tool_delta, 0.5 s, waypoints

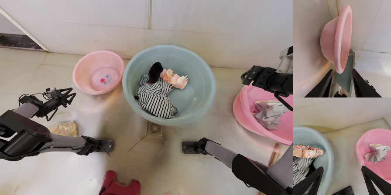R 434 354 214, 25 77 58, 92 0 -40, 91. L -478 579 267, 54 28 79, 14 -96 24, 46. Camera 728, -1 93 37, 100 1 0

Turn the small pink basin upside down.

R500500501500498501501 L498488545484499499499
